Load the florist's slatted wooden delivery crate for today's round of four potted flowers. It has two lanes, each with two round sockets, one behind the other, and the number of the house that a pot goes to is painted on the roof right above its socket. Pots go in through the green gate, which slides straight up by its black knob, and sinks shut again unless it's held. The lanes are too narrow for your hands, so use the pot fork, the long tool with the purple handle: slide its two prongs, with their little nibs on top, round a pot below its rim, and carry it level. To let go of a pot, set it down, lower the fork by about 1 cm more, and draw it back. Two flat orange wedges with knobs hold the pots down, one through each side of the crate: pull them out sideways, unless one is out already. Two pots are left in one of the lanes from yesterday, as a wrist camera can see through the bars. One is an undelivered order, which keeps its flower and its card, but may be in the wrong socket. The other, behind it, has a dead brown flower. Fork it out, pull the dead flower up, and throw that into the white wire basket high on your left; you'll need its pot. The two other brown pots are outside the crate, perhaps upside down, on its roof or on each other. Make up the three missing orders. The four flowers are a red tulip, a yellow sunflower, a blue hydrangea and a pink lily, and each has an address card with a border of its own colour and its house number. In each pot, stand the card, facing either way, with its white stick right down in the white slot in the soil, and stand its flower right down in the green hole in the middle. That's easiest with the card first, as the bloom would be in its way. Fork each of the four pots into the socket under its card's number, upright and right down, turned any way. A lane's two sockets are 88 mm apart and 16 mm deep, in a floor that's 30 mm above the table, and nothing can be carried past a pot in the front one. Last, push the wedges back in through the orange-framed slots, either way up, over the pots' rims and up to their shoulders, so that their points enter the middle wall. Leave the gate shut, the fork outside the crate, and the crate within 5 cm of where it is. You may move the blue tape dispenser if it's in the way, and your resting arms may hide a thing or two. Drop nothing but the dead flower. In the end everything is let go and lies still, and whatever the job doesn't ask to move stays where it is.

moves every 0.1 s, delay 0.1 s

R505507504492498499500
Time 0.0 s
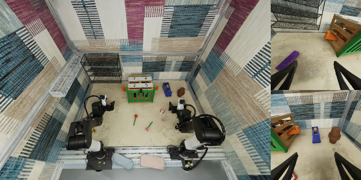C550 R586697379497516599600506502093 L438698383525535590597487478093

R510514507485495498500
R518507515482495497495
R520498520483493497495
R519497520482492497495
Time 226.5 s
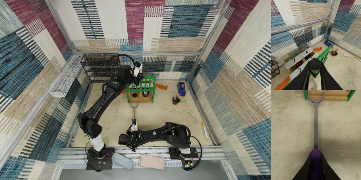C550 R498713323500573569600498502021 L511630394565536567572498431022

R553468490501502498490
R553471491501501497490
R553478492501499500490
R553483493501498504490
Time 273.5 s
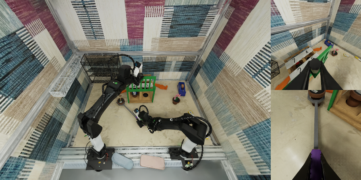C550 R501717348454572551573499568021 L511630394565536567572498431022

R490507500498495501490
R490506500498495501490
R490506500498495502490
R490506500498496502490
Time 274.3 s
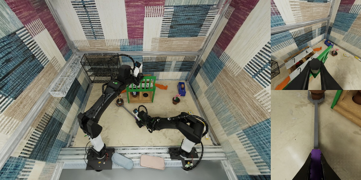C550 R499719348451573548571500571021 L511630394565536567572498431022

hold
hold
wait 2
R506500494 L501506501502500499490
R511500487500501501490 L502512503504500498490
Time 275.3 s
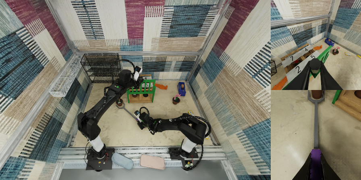C550 R503721344451574547570500572021 L511642394565536567572498431022

R517498485 L499532505504500498490
R518500485 L499530505504500498490
R521503483499502498490 L499530504504500498490
R522504482498502497490 L499532504503500499490
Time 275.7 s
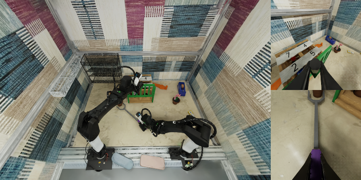C550 R506720341451573547569500572021 L511654394565536567572498431022

R522503483498503497490 L498532504
R527501474498497496490 L498532503
R532499466497492495490 L498532503502500500490
R529501469497492495490 L498523502
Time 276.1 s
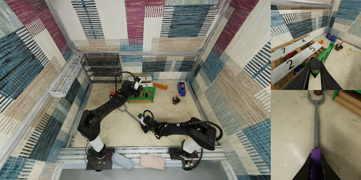C550 R511718335450574546568500574021 L511666394565536567572498431022

R527495477497487497490 L497519502501500500490
R528492483498482497490 L497519502
R530490487499477498490 L497516502
R527488489500473499490 L497511501
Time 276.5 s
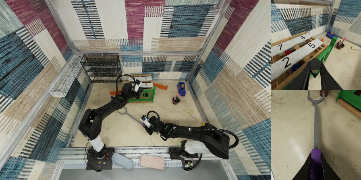C550 R518712333443571540558501581021 L511671394565536567572498431022

R524499485499470498490 L497506501
R523507481498468497490 L497505501
R522510479498468497490 L497505501500500500531
R521510479499468499490 L497504501500500500531
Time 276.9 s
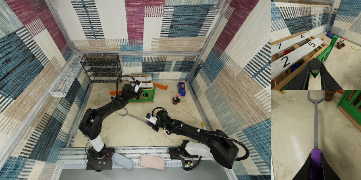C550 R526710335436572528539498592021 L511671393565536567573497431026

R520515481499470500490 L497505502501500502525
R519520482498473501490 L495505503503500505500
R515525484497477501490 L495505503504500506500
R511526485497481502490 L496504503504499506500
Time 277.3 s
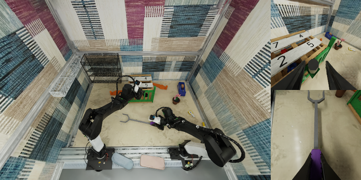C550 R533716335433573515519497598021 L512671393567535566572493431051

R506523483496486502490 L496503503504499505500
R502519483495491502490 L497502503503499504500
R499511482495494502490 L491499495501499503500
R500508482494496502490 L487498489
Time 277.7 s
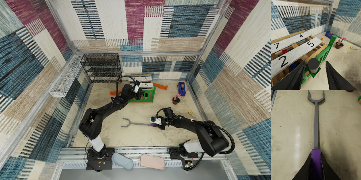C550 R534721335432573509510496599021 L511672393566536566571497430051

R501506481493497502490 L484495485
R501507480493497501490 L488490487
R502507480492497501490 L490487489
R502508480492498501490 L491491490
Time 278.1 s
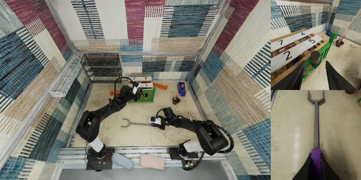C550 R534721335431572509508495600021 L507671390565535567572498431051

R502507482493498500490 L490494490
R502505486494499500490 L491494490
R501502492496499500490 L492494490
R501501495497500500490 L493495489
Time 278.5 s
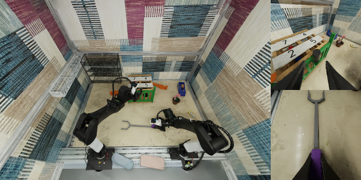C550 R534722332431572505507500600021 L505670388564535568573499431051

R501501496 L493496489
R501502497 L495496491
R502502497 L497497493
R502502498 L499498494
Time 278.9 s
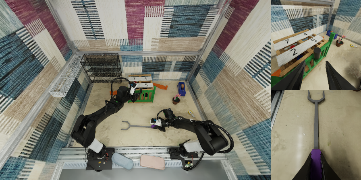C550 R534722331430572504507500600021 L503669387564535568573499432051

R502502498 L500499494
R501502497 L500499494
R501502497 L500498494
R501502498 L500498495
R502502498 L500499497
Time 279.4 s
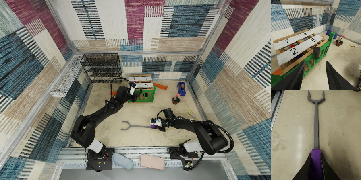C550 R534722331430572504507500600021 L503668386564536568573499431051

R502502498 L501500498
R501502498
R501501498
R501501498
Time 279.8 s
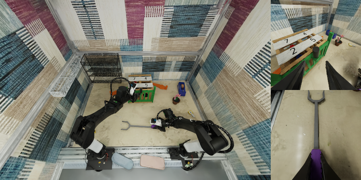C550 R534722331430572504507500600021 L503668385565537567572498431051

R501501499
hold
R501501500499500499526 L490501495502499498500
R501501499499500499526 L479503490504499497500
R500501500500500500522 L469506485505498497500
R497497507503500501500 L466503486507497496500
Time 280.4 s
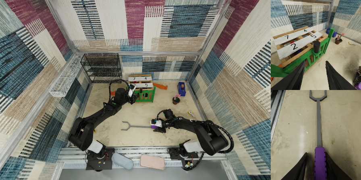C550 R535724329431573501506505600045 L496673381564537568574497432051

R497497508504500501500 L466501486508497496500
R497497508504500501500 L479497492508499497500
R498497508504500501500 L479499493508499497494
R498497507503501501500 L477502493509499497494
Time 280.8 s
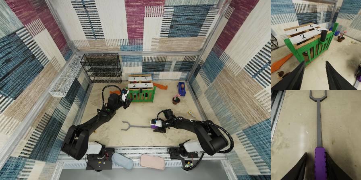C550 R535724329431572501506504600046 L486676377562533571576497435049

R498497506 L469509488509497497500
R498497505 L465509489509496498500
R499498504 L467506490511497498500
R500498503 L468505491512497498500
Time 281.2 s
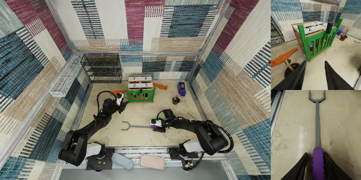C550 R535723330431572503507503600046 L474683372558530576580496440046

R505493499500500499500 L468508493512497498494
R509487496499499499500 L469511494512496499494
R512483493498498498500 L472508497512497499500
R514476497500499499500 L473510500512496499500
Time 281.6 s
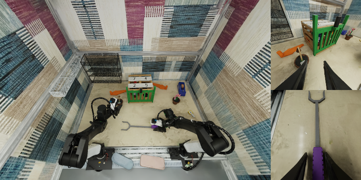C550 R536721331431572504508502600046 L462690369553525581584497446041

R514473499501499500500 L472513503511496499500
R511480497 L474515506509495500500
R506488494 L479511509508496500500
R502496490497497501500 L485504510509497500500
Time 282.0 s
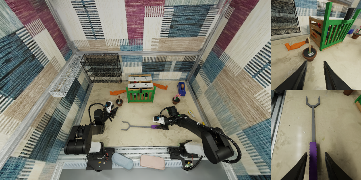C550 R540714332432573507509499600046 L453699370547523585588496452041

R501498491497497501500 L488502509508498500500
R500497494498498501500 L494502510506499501500
R500497495 L499500511505500501500
R499496497 L502500512504500500500
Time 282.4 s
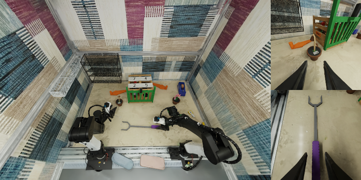C550 R540715331432573504508502600046 L450703372545521587589497454041

R499497499 L502499513504500500500
R499497500 L502499514503500500500
L502500513
L502501513
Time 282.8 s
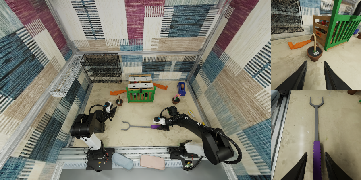C550 R540714330431572503507503600046 L450703374546520587589497454041

L502502511
L501500509
L500498508
L499498507
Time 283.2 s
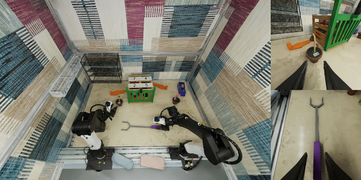C550 R540714330431572503507502600046 L451704375547520586588497453041

L499499506
L499499506
L500500505
L500499503
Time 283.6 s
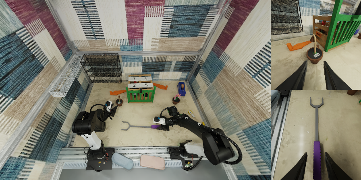C550 R540714330431572503507502600046 L451704376546519587588498453041

hold
hold
hold
hold
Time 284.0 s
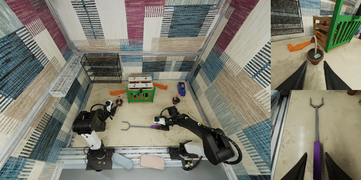C550 R540714330431572503507502600046 L451704377546518587589498454041

L503503510
L506505519499499500500
L510506525
L510505524
L508507519
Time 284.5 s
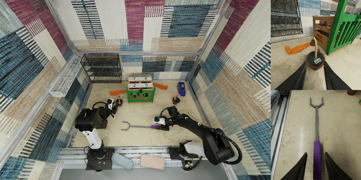C550 R540714330431572503507502600046 L454704384546517587588499453041

L505508515
L503509510497499500500
L503508508497499500500
L503508507497500500500
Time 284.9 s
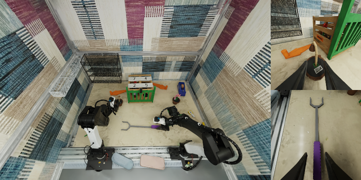C550 R540714330431572503507502600046 L456704389546516588589499454041

L504508506497500500500
L504508506497500500500
L504509506497500500500
L504508506497500500500
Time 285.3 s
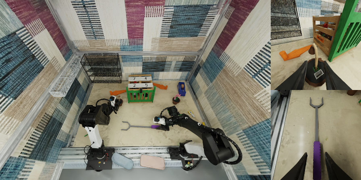C550 R540714330431572503507502600046 L458705391546516587589500454041

L502508504497500500500
L501507501497500500500
L500507500496500500500
L500507499496500500500
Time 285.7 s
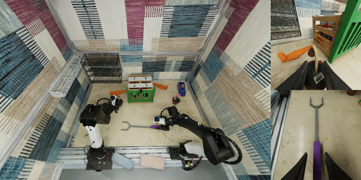C550 R540714330431572503507502600046 L458705392546516587589499454041

L500507499497500500500
L500506499
L500505499
L500505499
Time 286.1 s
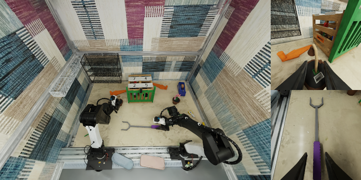C550 R540714330431572503507502600046 L458706392546517587589499454041

L500503499
L501502499
L500501500
hold
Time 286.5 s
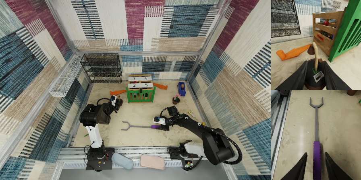C550 R540714330431572503507502600046 L458707392546518587589498454041

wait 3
L500500500500500500460
L500500500500500500460
L500500500500500500482
L500500500500500500495
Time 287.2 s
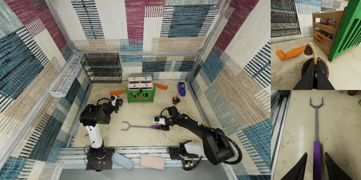C550 R540714330431572503507502600046 L458707392546518587589498454006

L500500500500500500495
L500500500500500500495
L500492499502500500495
L500484499504500500495
L500480497
L499476496502500500495
L494463494502498501495
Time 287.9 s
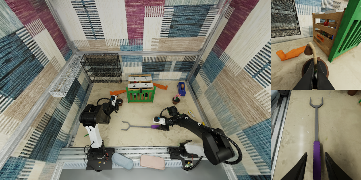C550 R540714330431572503507502600046 L458704392546517587589499454006

L490455491500496502495
L481453484498493503495
L474458477496490504495
L468466474493488505495
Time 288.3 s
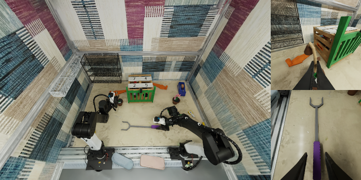C550 R540714330431572503507502600046 L455685389542513590591501458006

L466474472491487506495
L465475474490486507495
L465472476490485508495
L464464480491483508495
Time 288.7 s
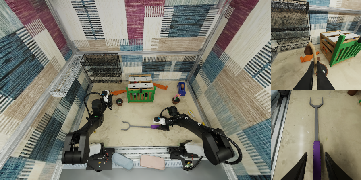C550 R540714330431572503507502600046 L445672382529518594595503470006

L462459481491482509495
L460458481490481510495
L458458480489479510495
L457457479489478511495
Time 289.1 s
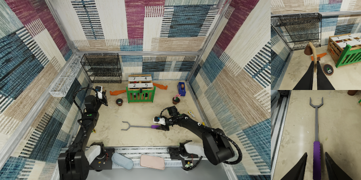C550 R540714330431572503507502600046 L434654378510523597599510488006

L456455477489477512495
L456456477488476512495
L456456477488476512495
L456463479487476512495
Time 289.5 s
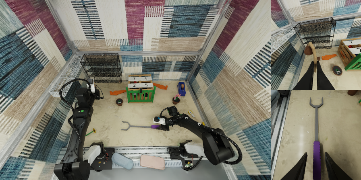C550 R540714330431572503507502600046 L423635374486528595598519509006

L455469480485476512495
L456473480485476512495
L457473479485476512495
L456475479486477512495
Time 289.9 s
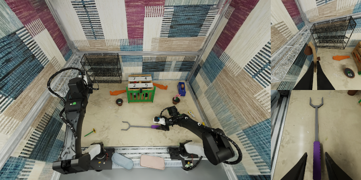C550 R540714330431572503507502600046 L411622373462534586591530528006

L455476479486477512495
L454480480486477512495
L455483481485478512495
L453488483486478512495
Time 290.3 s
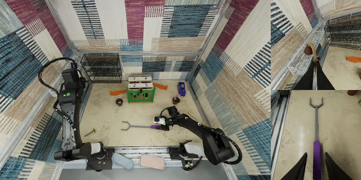C550 R540714330431572503507502600046 L397614371441538572580543543006

L451491485487479512495
L464495487490484509495
L467500490491487507495
L469503492492489506495
